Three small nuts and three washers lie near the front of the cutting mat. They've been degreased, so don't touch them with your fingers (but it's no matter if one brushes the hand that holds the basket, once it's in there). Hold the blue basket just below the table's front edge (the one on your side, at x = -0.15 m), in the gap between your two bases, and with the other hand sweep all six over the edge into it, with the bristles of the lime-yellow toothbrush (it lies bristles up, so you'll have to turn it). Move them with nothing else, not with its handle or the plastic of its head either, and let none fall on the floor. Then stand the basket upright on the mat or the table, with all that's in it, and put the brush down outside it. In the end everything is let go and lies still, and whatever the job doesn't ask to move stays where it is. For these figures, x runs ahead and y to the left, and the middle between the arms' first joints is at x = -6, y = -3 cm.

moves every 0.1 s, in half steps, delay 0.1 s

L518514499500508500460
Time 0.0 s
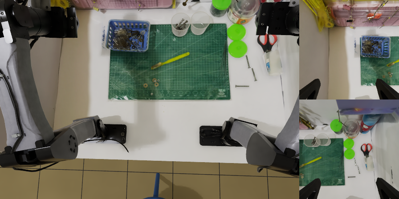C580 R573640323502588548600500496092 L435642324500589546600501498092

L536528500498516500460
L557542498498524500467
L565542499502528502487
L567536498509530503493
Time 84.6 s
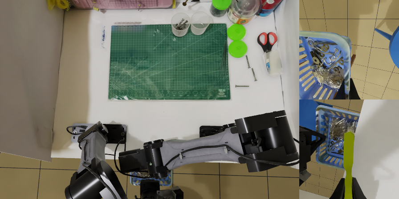C580 R498708232497599489478510597013 L491733208500595531500531405003

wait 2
R506500523 L502502475
R516498546502504500490 L503504449
R526496568 L506490432
R542498578503502495490 L504474428
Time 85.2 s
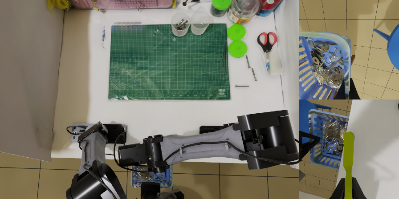C580 R496706238493599489482510598013 L493734202502595530499530405003

R557504579505498491490 L495444460
R560508577506496489490 L488424490505494505497
R560508575506494489490 L484412511507494507497
R560508577506494489490 L487392508503494506497
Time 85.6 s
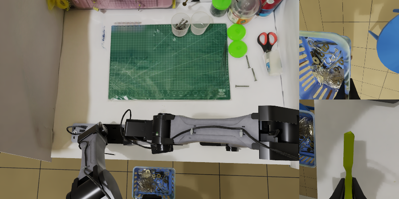C580 R500705252493599490486509599013 L493727198502595532499532405003

R559510579506494489490 L493380497
R560512577508494488490 L495378495
R560516575508494486490 L491384508
R560516575508496486490 L489388518
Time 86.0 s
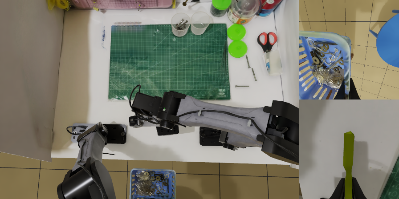C580 R505704266493600493489506599013 L494712196503595530499530405003

R560518575510496486490 L490408546
R558518573510498486490 L494426568
R557520571510498486490 L500452589
R554522574507498484490 L498474602
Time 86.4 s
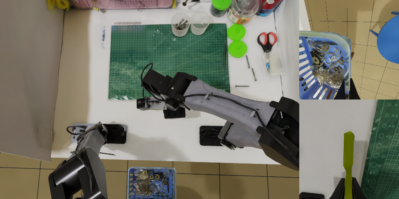C580 R511704279494600498494502600013 L494701203502596529503529404003

R550524574507498484490 L496488604505504505497
R544524577508498486490 L501492597502508502497
R527524562510498490490 L510492592500508498497
R513526551511496494490 L518492588499510494497
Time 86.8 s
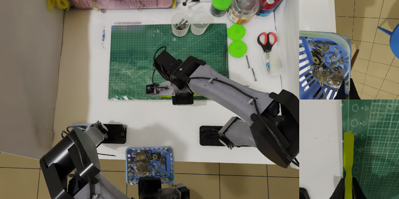C580 R519707290500600499498501600013 L492701220495595532503532405003

R504526532509494496490 L524494579498510490497
R502524520506494497490 L525498571498510490497
R502522512504496497490 L524498557498510490497
R505520507 L523506541498510490497
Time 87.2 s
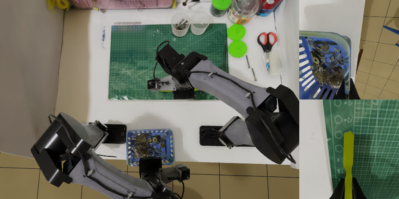C580 R519708293499600502496498600013 L493701233495595532503532405003

R507520503 L522512531498510490497
R509520503501500494490 L520516523498508488497
R509520503501500494490 L522514519498508488497
R508518501501500494490 L524506512498506486497
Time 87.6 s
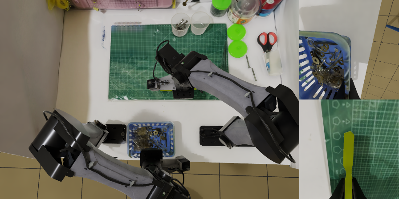C580 R518709293499600502495498600013 L493704237494595532500532405003

R508516499 L524506508498506486497
R508512497 L523508506498504486497
R506508497 L519512505498504488497
R504504497 L521512504498502488497
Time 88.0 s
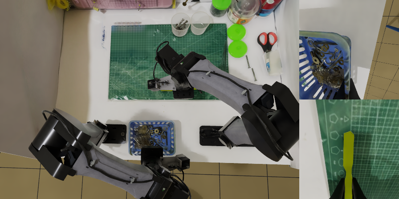C580 R519710294501600503495498600013 L493706238495595532500532405003

L521510504498502488497
L519508503498502488497
L519506503498502490497
L516506501498502490497
